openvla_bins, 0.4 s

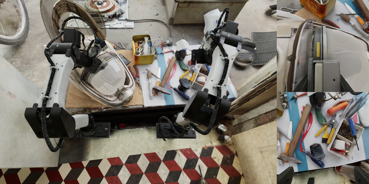R 307 -148 750, 1 4 100, 100 6 -2, 93. L -186 -133 757, 40 2 92, 72 61 -33, 42. Camera 842, 2 -46 -89

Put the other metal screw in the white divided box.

127 129 128 128 127 128 255 128 129 135 129 125 128 63
